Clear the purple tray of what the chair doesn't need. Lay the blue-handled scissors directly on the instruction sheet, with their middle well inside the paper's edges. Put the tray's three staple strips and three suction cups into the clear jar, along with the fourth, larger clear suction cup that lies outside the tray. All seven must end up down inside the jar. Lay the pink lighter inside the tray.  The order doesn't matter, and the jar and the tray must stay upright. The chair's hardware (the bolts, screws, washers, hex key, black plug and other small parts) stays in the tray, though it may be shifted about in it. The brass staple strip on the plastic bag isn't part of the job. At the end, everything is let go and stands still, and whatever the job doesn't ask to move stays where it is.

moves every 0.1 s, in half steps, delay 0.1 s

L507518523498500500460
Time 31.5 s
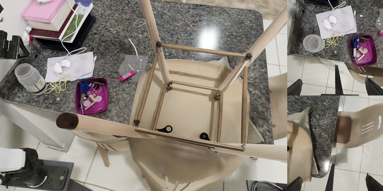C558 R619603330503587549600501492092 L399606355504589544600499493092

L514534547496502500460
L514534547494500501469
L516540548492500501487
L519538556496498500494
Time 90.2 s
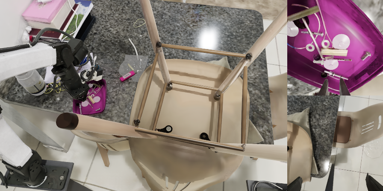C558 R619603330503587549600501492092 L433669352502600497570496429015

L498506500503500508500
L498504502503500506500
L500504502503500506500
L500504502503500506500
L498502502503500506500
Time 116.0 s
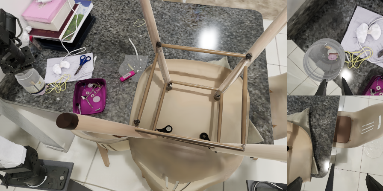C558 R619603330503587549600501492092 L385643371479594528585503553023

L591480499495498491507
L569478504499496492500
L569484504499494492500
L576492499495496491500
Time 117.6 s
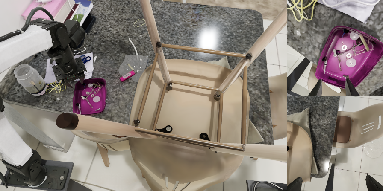C558 R619603330503587549600501492092 L430656361493600501588506547032

L576532499495498489500
L568526498495498489500
L548526496497498492500
L532526498
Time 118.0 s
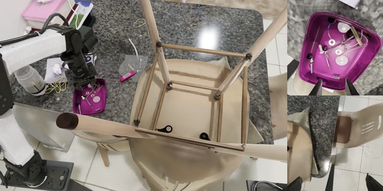C558 R619603330503587549600501492092 L438662361497600498588504547032

L522526495
L515530488
L512528486
L513524488
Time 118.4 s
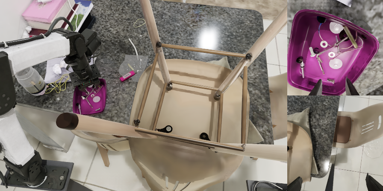C558 R619603330503587549600501492092 L440666362499600499588502547032

L513522488
L513522488
L512522486
L511516489
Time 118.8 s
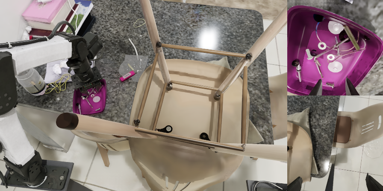C558 R619603330503587549600501492092 L441669361499600499588502547032

L511510491
L509506493
L509506493
L509506493
L509506493
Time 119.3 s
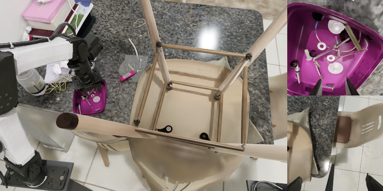C558 R619603330503587549600501492092 L441670361499600498588502547032

L507504493
L505502495
hold
hold
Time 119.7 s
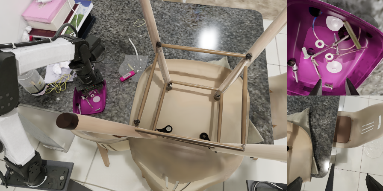C558 R619603330503587549600501492092 L442670360498600498588502548032

hold
hold
L499514494
L497524490
L497524488
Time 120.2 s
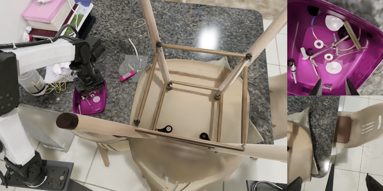C558 R619603330503587549600501492092 L442672359498600498588502548032

L497520494
L500518500
L500518500
L500518500
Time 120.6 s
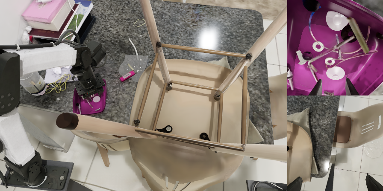C558 R619603330503587549600501492092 L442675359498600498588502548032

L500516500
L502516502
L500512500
L500506500
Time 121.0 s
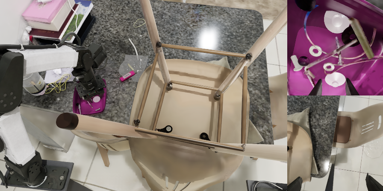C558 R619603330503587549600501492092 L442678359498600498588502548032

L500508498
L500506498
L500506498
L500506498
L500506498
L500506498
L500506498
L500506498498500500485
L498506498498500500485
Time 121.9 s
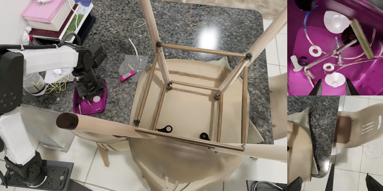C558 R619603330503587549600501492092 L443678360500600499588501548026

L495506495498500502492
L493506495
L493506495
L493506495
L496486497502500500506
L496466500508500497500
L498442502508500497500
